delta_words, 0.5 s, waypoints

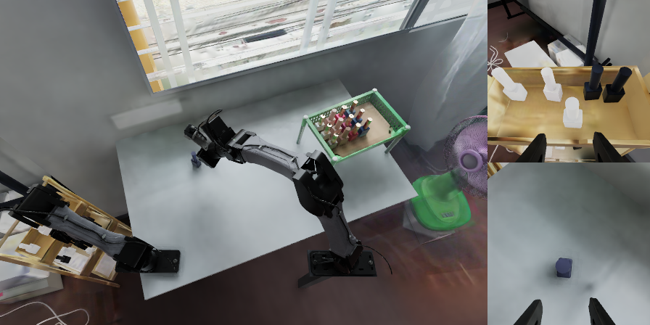R -147 846 490, -57 76 31, 47 -1 88, 44. L -699 1038 295, -81 52 27, 33 2 95, 44. Camera 962, -1 88 47, 100 1 0

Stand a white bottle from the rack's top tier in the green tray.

R left 40 down 41 away 15 cw 3 L left 45 down 29 away 18 tipaway 1 tipleft 1 close 1
